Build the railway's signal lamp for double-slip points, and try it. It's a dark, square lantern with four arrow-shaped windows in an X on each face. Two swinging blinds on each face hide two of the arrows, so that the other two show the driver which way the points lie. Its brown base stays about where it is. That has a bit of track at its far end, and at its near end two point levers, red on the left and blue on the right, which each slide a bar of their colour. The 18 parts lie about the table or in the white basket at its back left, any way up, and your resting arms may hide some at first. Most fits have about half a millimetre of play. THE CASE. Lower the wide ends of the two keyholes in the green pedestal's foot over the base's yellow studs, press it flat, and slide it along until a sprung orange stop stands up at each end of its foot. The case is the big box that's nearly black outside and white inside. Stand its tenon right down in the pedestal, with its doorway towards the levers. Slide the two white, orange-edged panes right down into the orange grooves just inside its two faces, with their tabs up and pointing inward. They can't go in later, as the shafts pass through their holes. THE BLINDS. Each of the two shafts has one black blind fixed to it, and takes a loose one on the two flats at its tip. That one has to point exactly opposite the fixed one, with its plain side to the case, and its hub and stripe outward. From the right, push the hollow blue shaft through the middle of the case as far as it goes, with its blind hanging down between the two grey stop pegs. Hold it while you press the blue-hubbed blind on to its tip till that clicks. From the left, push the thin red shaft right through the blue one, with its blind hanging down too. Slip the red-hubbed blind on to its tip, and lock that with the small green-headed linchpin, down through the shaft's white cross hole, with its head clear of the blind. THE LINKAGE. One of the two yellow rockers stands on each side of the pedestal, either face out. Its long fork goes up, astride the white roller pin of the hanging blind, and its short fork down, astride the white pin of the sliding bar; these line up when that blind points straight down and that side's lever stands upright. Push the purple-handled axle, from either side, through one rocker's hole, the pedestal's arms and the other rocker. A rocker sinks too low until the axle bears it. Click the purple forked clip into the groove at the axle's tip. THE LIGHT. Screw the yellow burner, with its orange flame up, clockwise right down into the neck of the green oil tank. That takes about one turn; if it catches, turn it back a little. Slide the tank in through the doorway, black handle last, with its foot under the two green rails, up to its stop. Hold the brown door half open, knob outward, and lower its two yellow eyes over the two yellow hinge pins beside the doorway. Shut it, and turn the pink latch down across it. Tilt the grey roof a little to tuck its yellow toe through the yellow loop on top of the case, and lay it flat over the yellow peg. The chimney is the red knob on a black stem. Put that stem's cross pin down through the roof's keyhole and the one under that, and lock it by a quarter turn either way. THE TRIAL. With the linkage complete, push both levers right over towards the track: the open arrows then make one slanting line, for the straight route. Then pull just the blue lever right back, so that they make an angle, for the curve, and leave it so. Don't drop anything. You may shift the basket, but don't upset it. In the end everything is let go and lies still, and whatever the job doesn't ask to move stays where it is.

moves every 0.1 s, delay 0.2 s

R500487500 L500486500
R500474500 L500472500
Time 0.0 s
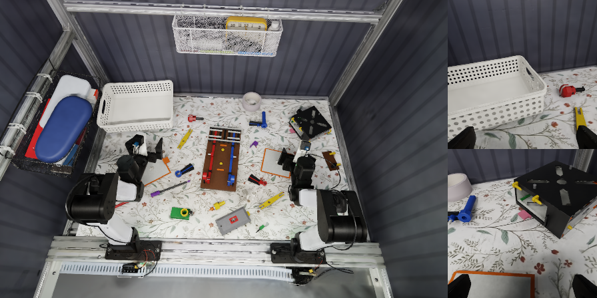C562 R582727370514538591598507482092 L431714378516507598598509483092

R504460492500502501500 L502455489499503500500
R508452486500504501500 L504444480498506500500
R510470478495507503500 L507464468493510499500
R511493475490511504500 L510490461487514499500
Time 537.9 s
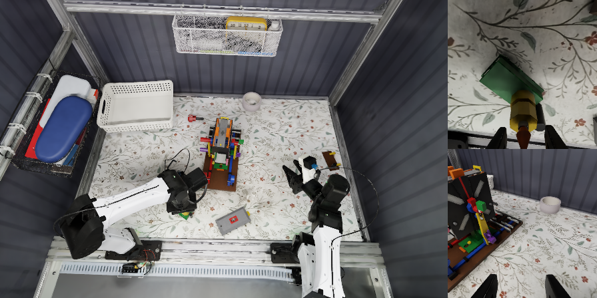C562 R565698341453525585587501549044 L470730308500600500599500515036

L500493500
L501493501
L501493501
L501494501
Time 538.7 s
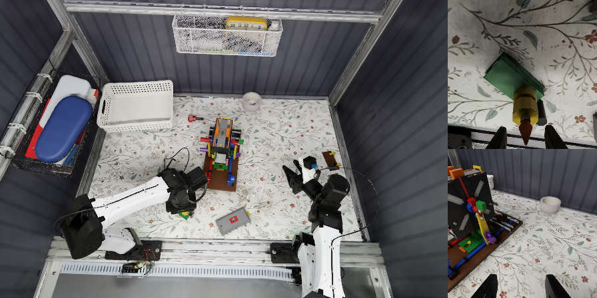C562 R565698341453525585587501549044 L470729308499600499599501515036

hold
hold
hold
hold
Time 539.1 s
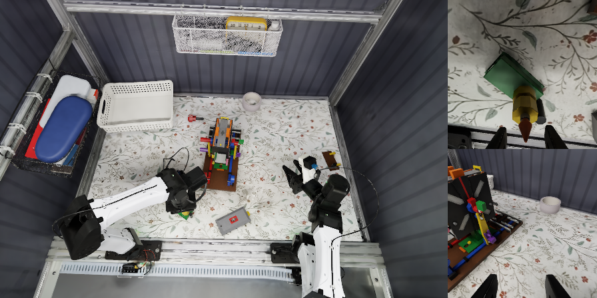C562 R565698341453525585587501549044 L470728308500600500599500514036

L500501501500501500500
L500501500500503500500
L500501500500503500500
L500501500
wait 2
L500506500
L500510500500502500500
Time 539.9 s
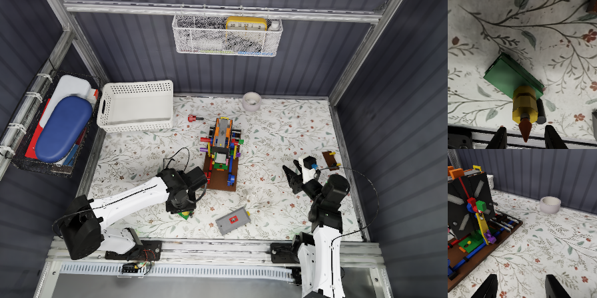C562 R565698341453525585587501549044 L470728308500600500599500513036

L499513500
L498513499
L498513499
L498513499
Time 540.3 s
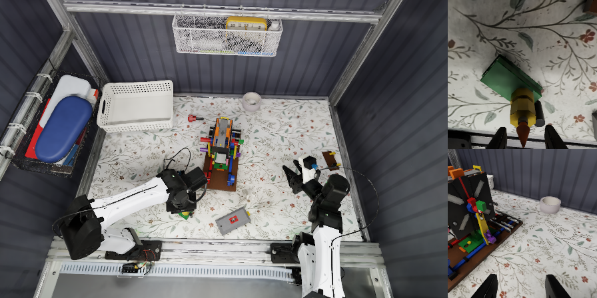C562 R565698341453525585587501549044 L470730308501600500599499511036

L498515499
L497517499
L498515499
L498513499
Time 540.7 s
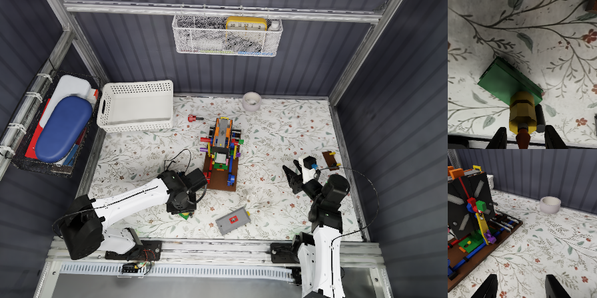C562 R565698341453525585587501549044 L471731308501600501599499511036

L498510499
L497508499
L496508498
L496508497
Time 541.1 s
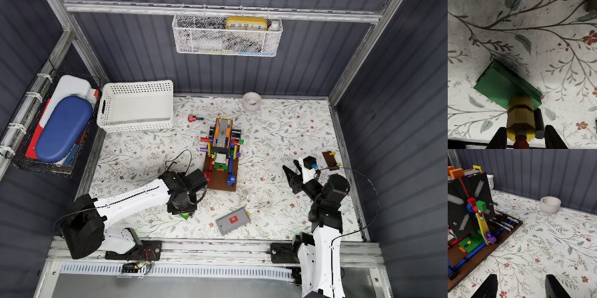C562 R565698341453525585587501549044 L471732308502600501599498511036

L496507498
L498505499
hold
hold
